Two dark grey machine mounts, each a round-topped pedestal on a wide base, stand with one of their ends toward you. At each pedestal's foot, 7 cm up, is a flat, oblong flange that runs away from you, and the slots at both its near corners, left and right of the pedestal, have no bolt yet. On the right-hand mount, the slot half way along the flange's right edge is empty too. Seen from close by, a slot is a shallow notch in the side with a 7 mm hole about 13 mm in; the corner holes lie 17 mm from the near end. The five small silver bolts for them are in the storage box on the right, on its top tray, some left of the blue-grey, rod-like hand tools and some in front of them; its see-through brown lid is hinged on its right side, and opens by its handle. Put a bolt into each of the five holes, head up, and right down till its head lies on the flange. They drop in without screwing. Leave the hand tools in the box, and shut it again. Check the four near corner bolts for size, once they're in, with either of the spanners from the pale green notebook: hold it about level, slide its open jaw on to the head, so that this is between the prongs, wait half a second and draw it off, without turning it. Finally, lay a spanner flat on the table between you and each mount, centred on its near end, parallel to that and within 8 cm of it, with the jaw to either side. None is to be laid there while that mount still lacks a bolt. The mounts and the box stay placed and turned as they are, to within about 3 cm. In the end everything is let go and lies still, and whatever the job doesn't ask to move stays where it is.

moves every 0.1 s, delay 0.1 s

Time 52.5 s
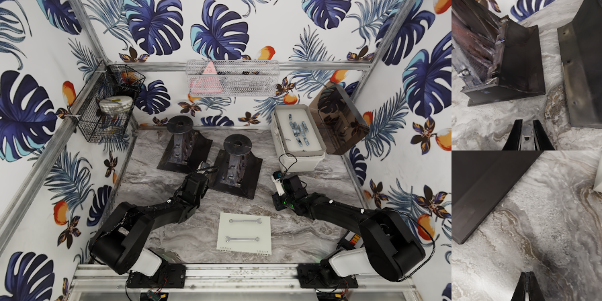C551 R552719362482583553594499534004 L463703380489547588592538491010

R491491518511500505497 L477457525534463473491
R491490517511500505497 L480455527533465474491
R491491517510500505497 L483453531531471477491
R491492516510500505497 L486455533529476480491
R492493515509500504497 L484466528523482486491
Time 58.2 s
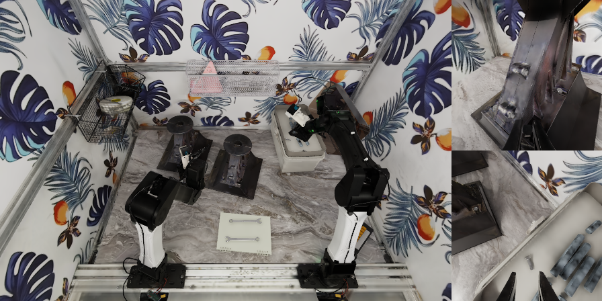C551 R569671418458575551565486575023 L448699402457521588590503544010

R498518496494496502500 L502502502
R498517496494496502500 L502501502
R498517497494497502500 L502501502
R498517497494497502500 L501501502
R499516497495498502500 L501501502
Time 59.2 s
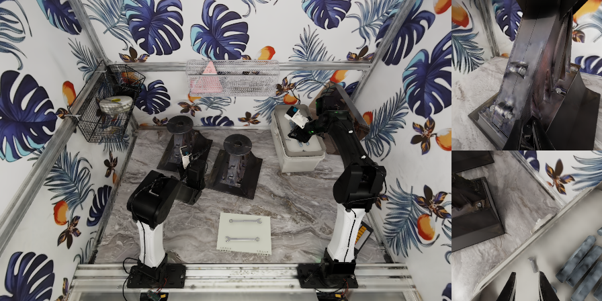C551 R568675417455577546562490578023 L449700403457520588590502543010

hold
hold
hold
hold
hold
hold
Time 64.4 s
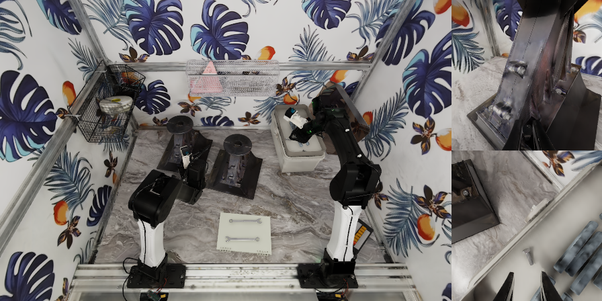C551 R571681418466584542567490574028 L449700403456520588590502544010

R499522509 L500493497
R500520504499501500500 L499495497500500500491
R501519501 L499497497
R500513501 L500496498
R500512499 L500496498
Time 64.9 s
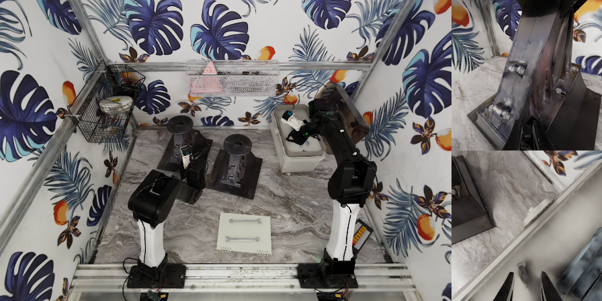C551 R570687421466584543567489574028 L449700403456521588590502544010

R500507499 L500496498
R500507499 L500496498
R501507498 L500496498
R500507498 L500497498
R500506498 L500497498
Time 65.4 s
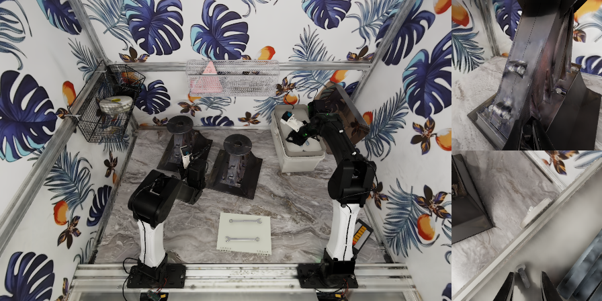C551 R570687421466584543567489574028 L449700403456521588590502544010

R501504498 L500497498
R501503498 L499497498
R501503498 L500497499
R501503497 L500495500
R501503496 L500488503504499499491
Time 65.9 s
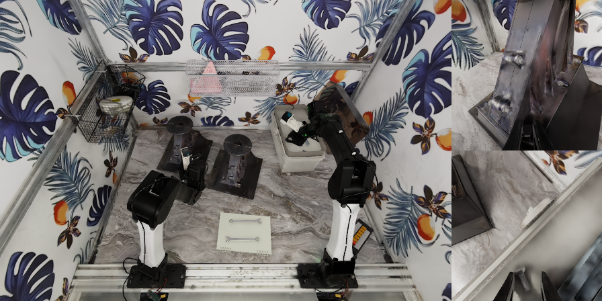C551 R570688421465583544567489573028 L449703402457525587590506543010

R501503496 L500487503505499499491
R501503497 L500487503505499499491
R501503497 L500488503505499499491
R501503497 L500488503505499499491
R501503497 L500488503505499499491
R501503497 L500488503505499499491
R501503497 L500489503504499499491
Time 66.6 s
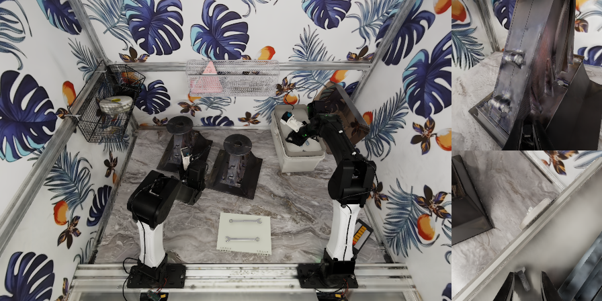C551 R570688421465583544567489573028 L448702402456524587590506543010

R501502497 L500490503504500498491
R501502498 L501491503504500498491
R500502498 L501491503503500498491
R500502498 L501493502
R500502498 L501495502
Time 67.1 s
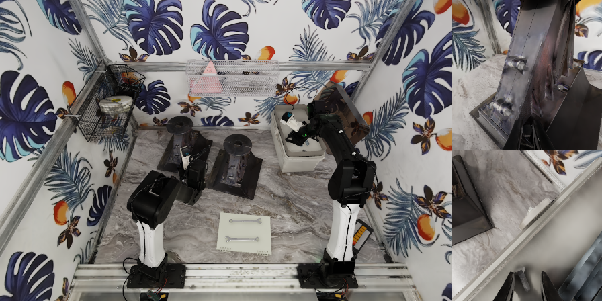C551 R570688421465583544567489573028 L448701402456522587590504544010

R500502498 L501498502
R500502498 L501501502
R500501498 L501503501
R500501498 L501503501
R500501498 L501503500
R500501498 L501504500
R500501498 L501504500
R500501498 L501504500
L500505499498501501491
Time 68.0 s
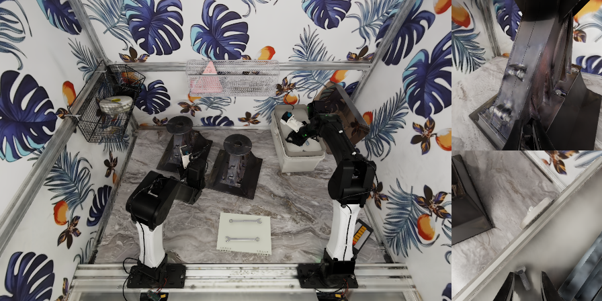C551 R570688421465583544567489573028 L449699403456521587590503544010

L500506498497501502491
L500505498496500502491
L499504498496500502491
L499503498497500501491
L499501498
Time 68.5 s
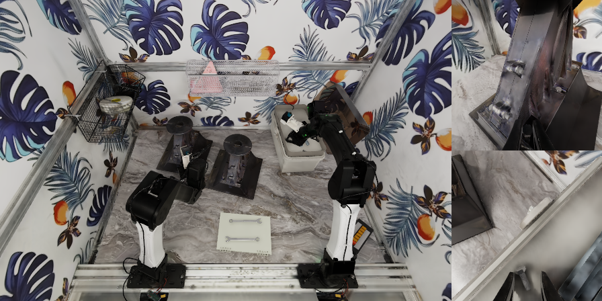C551 R570688421465583544567489573028 L449700402457523587590505544010

L499502498
L499502498
L499502499
L499501499
hold
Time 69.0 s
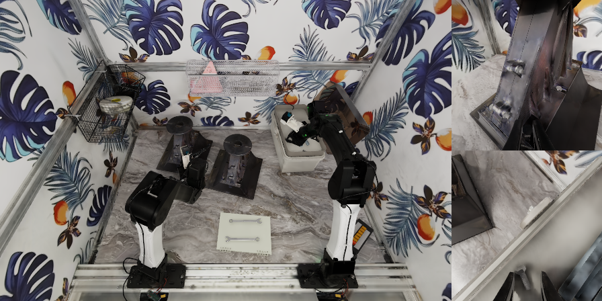C551 R570688421466583543567489573028 L449700402457524587590505544010

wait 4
L500499500
L500500499
L500502499
L500504500500500500491
L500505500
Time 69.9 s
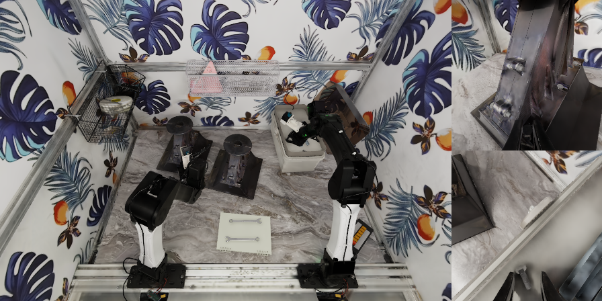C551 R570688421466583543567490573028 L448701402456525587590506543010

L500507500
L500507500
L500507500
L500508499
L500509499
L500509499
L500509499
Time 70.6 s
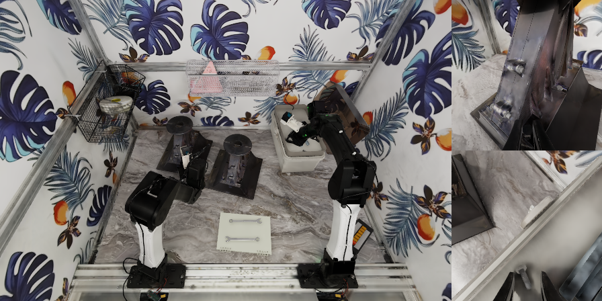C551 R570688421466583543567490573028 L448700402457524587590505544010

L500509500
L500508500
L500506500
L500503500
hold
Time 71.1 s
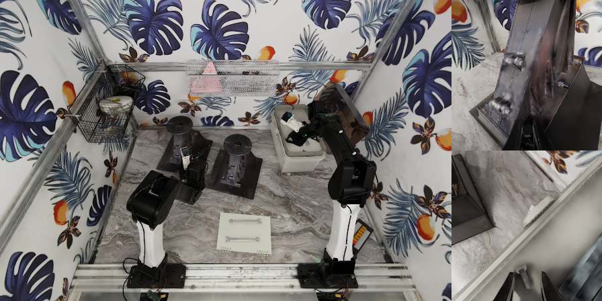C551 R570688421466583543567490573028 L448702402456525587590506543010

hold
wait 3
R500501500499500500472 L500500500499500501514
R500500500499500500472 L500500500499500501509
R503500501499500499489 L498502498498499501507
R504500500499501499500 L496505496497497502500
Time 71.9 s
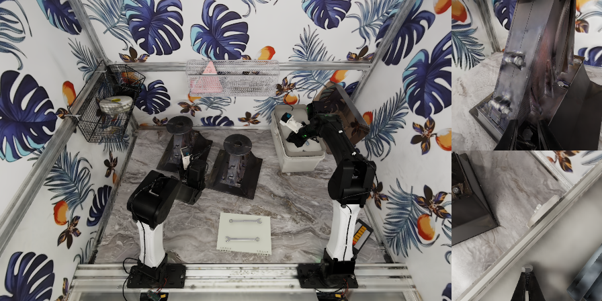C551 R569688419464584541567492574004 L449702402457525587590506543019

R505489495498502499500 L503505486494500500500
R506478491499503499500 L511504476491502499500
R503458484502507500497 L513501457481508496500
R499438483508510500497 L514496444473513493500
R482431471511512501497 L499499441465515489500
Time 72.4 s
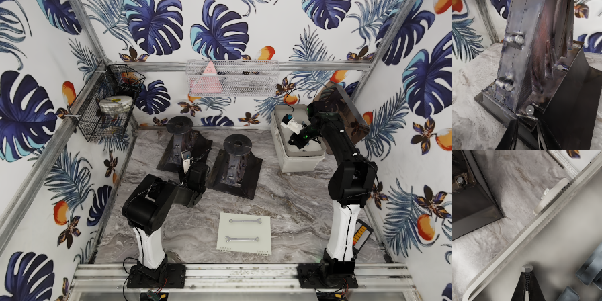C551 R571688411469590532570499572004 L451703393462537585592509537019

R463426468516512502497 L486511442457515488500
R447433467519511503497 L475523446453513488505
R441441473521512504497 L471524449453512487505
R439458481521512506497 L479514458462511487505
R438469487521513507497 L485504465470511488500
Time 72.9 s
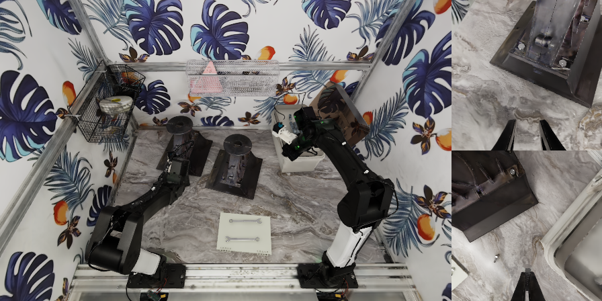C551 R553678386478592532574495567004 L439704377479576561597506525024

R434477492521513509497 L493500473478510491500
R431480495522513511497 L496496480484509493500
R428482497522512513497 L499494486489507495500
R426483498521512515497 L498494491493505496500
R424485499521512516497 L500493495496504498500
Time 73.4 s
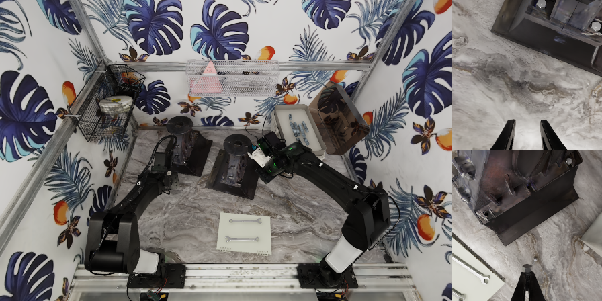C551 R530688368486593534577488563004 L435705371490588546598501519025

R422489499519511517497 L501493497497503499500
R420498498516511517497 L502493499499503500500
R419505497514511516497 L501492500
R416507495513510517497 L501493500
R413504493513509518497 L501493500
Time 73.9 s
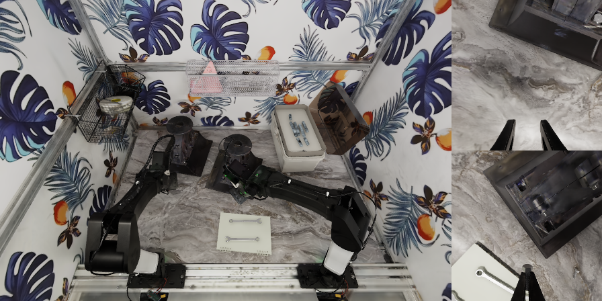C551 R507701354491591540578482560004 L435705370492590544598500518025

R411498497513507521497 L501493501
R410492501513506523497 L500494501
R426491508512506523497 L500496500
R442493514510505522497 L500497500
R457493517509505521497 L500497500
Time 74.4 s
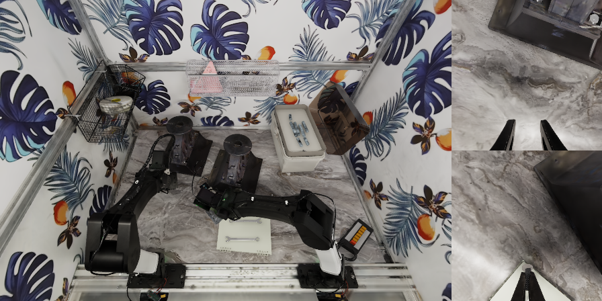C551 R489714345491590543579479558004 L435704370492590543599501517025

R463494519509504520497 L500497501
R467495518508503519497 L500497501
R467495519508503518497 L500497501
R466492519508503518497 L500498501
R464490519508502518497
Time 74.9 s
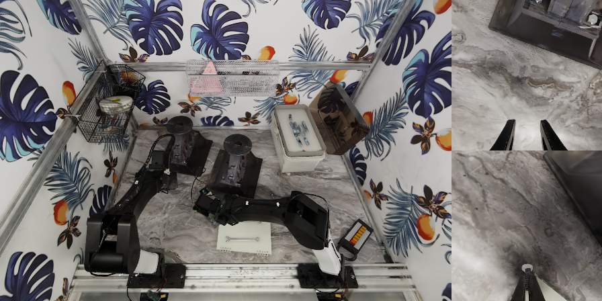C551 R489721346491589545580480557004 L435704370492590544599500517025

R466490518507502518497
R466490518507502518497
R469492517507502517497
R471494515506502515497
R472493514505502515497
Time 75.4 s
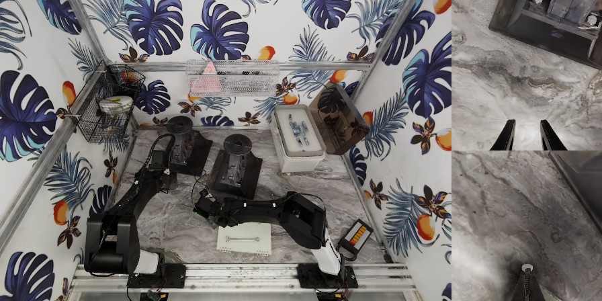C551 R488724346489588547580480556004 L435704370492590544599500517025

R471493514504502515497
R471493514504502515497
R471493514504502515497
R472493513504501515497
R471493513504501515497
R473493512503501514497
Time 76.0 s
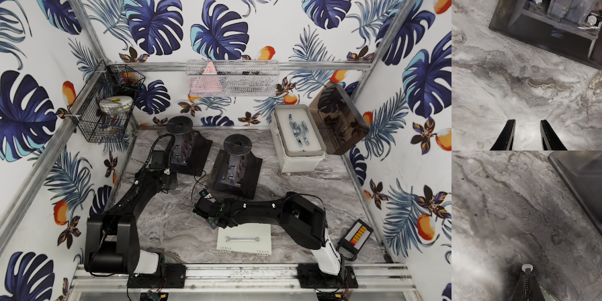C551 R487724347488587548581480556004 L435704370492590544599500517025

R476493511502501512497
R477493510502501512497
R477493510502501512497
R478493510502501511497
R479493509502501510497
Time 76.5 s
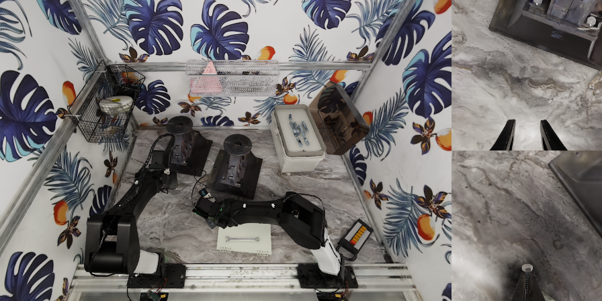C551 R485724348486586549582482555004 L435703370492589544599500517025

R481493508502500509497
R483493507502500508497
R486493506501500507497
R489493504501500505497
R492493502501500504497
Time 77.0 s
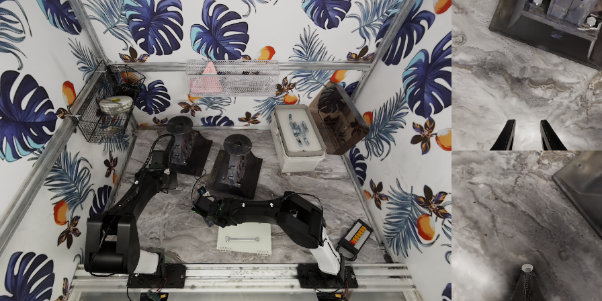C551 R482724349481585550583487554004 L435703370492589544599500517025

R495493501
R497494500
R498494501
R499494501
R499494501
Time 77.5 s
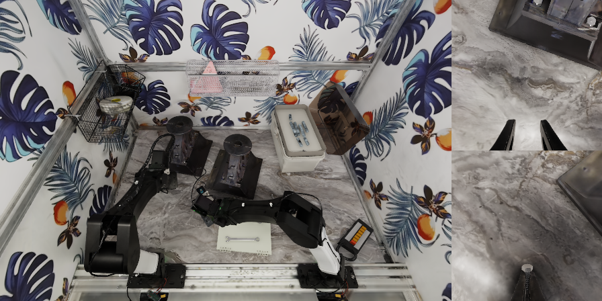C551 R481724349480585549583488554004 L435703370492589544599500517025

R499494501
R499494501
R499494501
R500495502
R500495502
R500495502
R500495501
R500495501
R500495501
R500496501
R500496501
R499496501
R499498500
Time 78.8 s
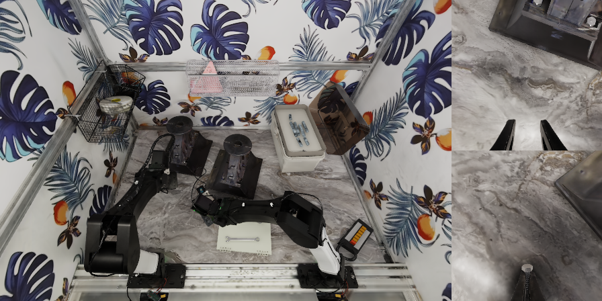C551 R481723350480584550583488554004 L435703370492589544599500517025

hold
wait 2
R500500500500500500514
R500499500500500500514
R504501498499500498511
R507502497498500496500
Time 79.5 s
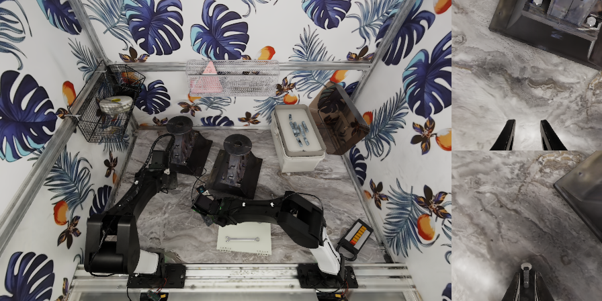C551 R481723350479584550583488554016 L435703370492589544599500517025

R506489497498500497500 L499501497498498499500
R503475498498499498500 L498503494497496499500
R519461502498502500500 L506507487493491497500
R537454506498504501500 L514510480489486495500
R561463508495506499500 L533514474483483493500
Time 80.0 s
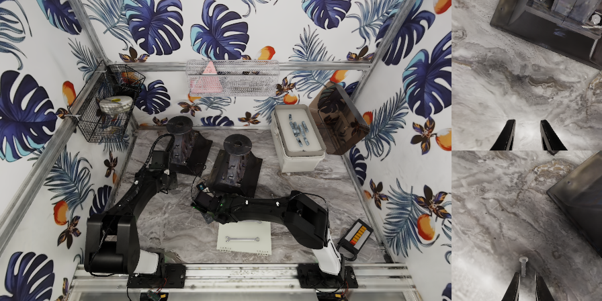C551 R484711351479583551584489553016 L436704368492591541597498522025

R577478508493507497500 L550518470478482491500
R582492505490507494506 L560522467473481490500
R581497501489505493506 L562523463471479490500
R577494500489504494505 L559522463472480492500
R576492500489504496500 L556521463473482493500
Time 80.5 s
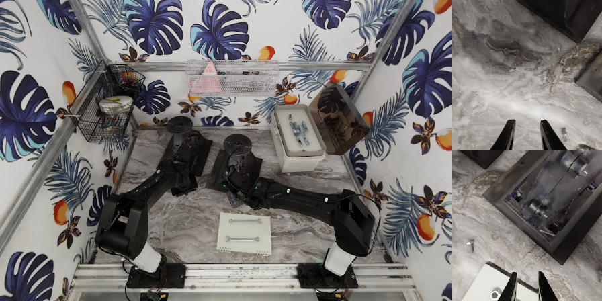C551 R514698358485585551592493539022 L461709362499599517592495538025

R574491501489504496500 L545519467477484495500
R572492502488504496500 L536516471480486496500
R570494504488504497505 L524513475483489498500
R569496505487505497505 L518511478485491499500
R567495510486506498505 L512509481487494500500
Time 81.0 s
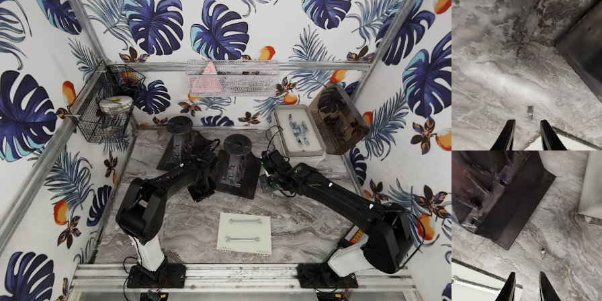C551 R548688366494588547598495521028 L477713356505600499586496551025

R563491515486507499500 L508509482489496501500
R557488524487509501505 L504507484491498502500
R552492530486511501500 L500507485492498503500
R545500537484511502505 L499506486493499503500
R539503541484512502500 L498506487493499503500
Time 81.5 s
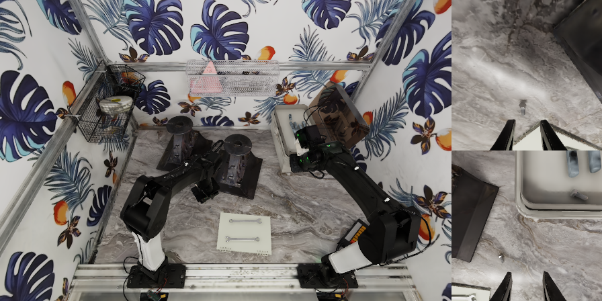C551 R572678381503590543600496500033 L479714355507600497585496553025

R530504539486510503500 L498506487493500503500
R524505533487508503500 L497506487493500503500
R516508521488505503500 L497506489494500503500
R512511514489504503500 L498503492496500502500
R506514507490503503500 L499501496
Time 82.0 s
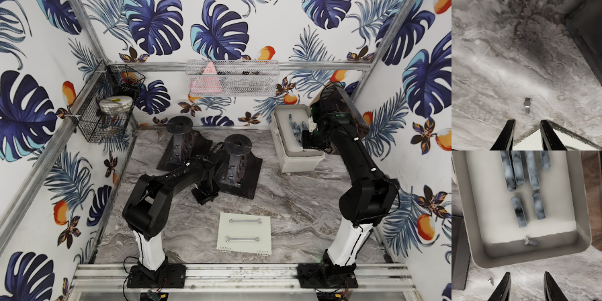C551 R584672398508592538599497486035 L478715352504600492584501553025

R503515506491502504500
R500517502492501504500
R498518499492500503500
R497520497492499503500
R496519498493499503500
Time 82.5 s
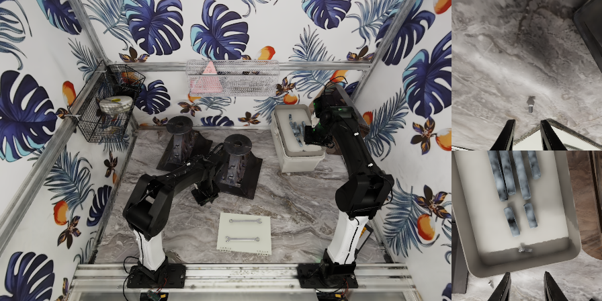C551 R586672400509593536599497484035 L478715352504599491585502553025

R496518499493499503500
R496519499493499503500
R497516499494499503500
R498510498496500502500
R499503498
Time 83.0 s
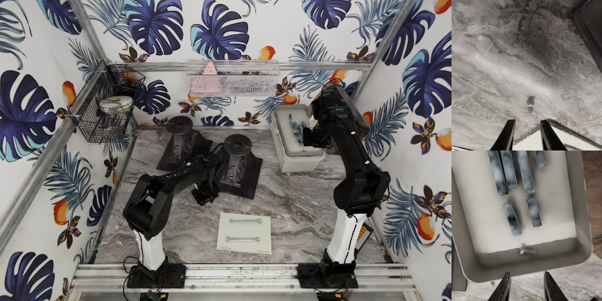C551 R585676400506595531599499485035 L478715352504599491585502553025

hold
hold
hold
R501507505502500500505 L503508503501499499500
R503515510504501500505 L506516505502498499500
R504524510503501500500 L505521503
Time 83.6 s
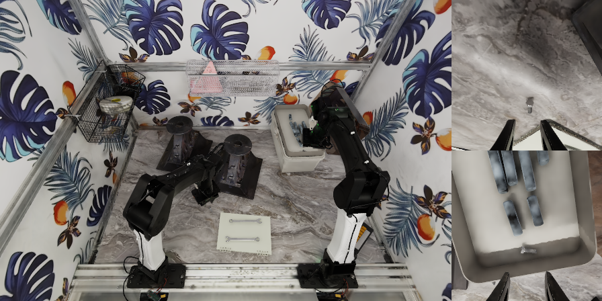C551 R585679400506595530599499484039 L479716353504600492584501554025

R504524509502501500500 L503523499
R502515509504500500500 L500520496
R501511509504500500500 L499516497499499500500
R500510506503500500500 L499514496
R500507505 L498513495
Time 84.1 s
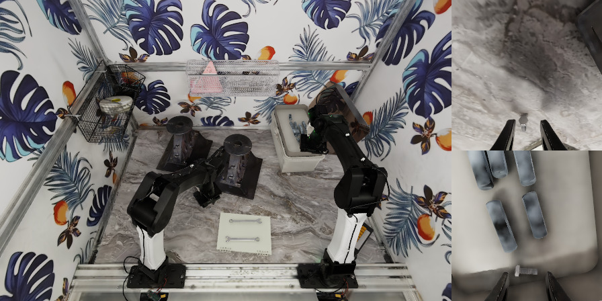C551 R586688401506596529599499484039 L480722353505600493584500555025

R500505504 L497511494
R500502503 L497508494
R500502501 L498506495
L497505494
L497505494
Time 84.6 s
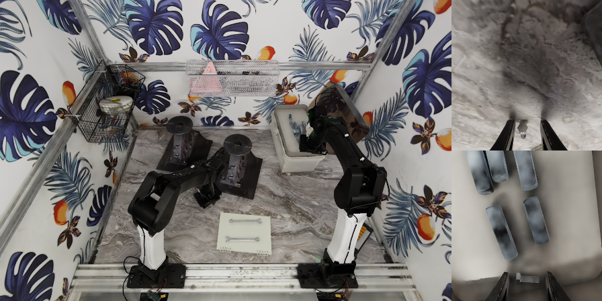C551 R586688403506595530599499484039 L480724353505600493584499555025

L497505494
L498504495
L499502497
L498502497
L498502497
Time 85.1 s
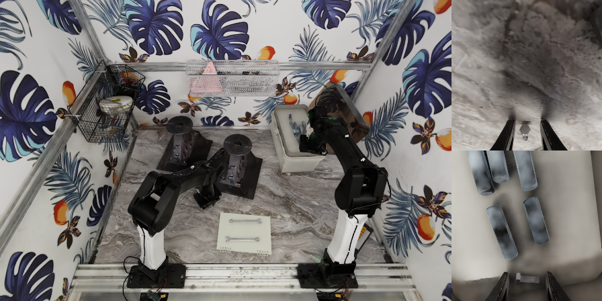C551 R586688403506595532599500484039 L479724353505600492583500555025

L499502497
L498502497
L498502497
L498502497
L498502497
L498502497
L498502497
R500501500499500500461 L498502497498500501475
R500501499499500500461 L498501497498500501475
R500502494496500500478 L495501492496500502490
R500503490494499499478 L493500488494500504491
R501491489495501499478 L494488495498502503491
R500478489497502500490 L496475502501505502491
